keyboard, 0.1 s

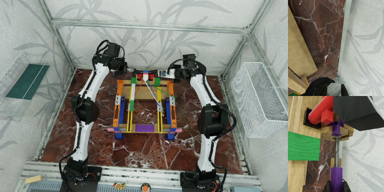R 134 749 683, -60 60 53, 0 -67 74, 15. L -101 752 720, 39 77 50, 2 -55 84, 16. Camera 967, 0 82 57, 100 0 0

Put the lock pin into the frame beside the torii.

R> a2 x5 L> x3
